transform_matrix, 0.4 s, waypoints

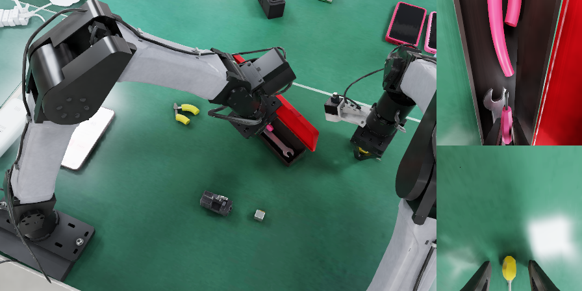R 425 -239 13, 0 0 -100, 97 -22 0, 43. L 391 -18 27, 41 -23 -89, 78 -43 46, 12. Camera -72 -96 696, 47 19 -86, 40 -92 2
right matrix: 0.225 0.974 0.002 0.425 0.974 -0.225 0.001 -0.239 0.001 0.001 -1.000 0.013; gripper: 0.043
left matrix: 0.484 0.775 0.405 0.391 0.875 -0.428 -0.227 -0.018 -0.003 0.465 -0.886 0.027; gripper: 0.012

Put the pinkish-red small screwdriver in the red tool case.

right matrix: 0.219 0.976 0.002 0.425 0.976 -0.219 0.001 -0.239 0.001 0.001 -1.000 0.012; gripper: 0.023
left matrix: 0.492 0.771 0.404 0.390 0.871 -0.435 -0.230 -0.017 -0.002 0.465 -0.885 0.026; gripper: 0.025
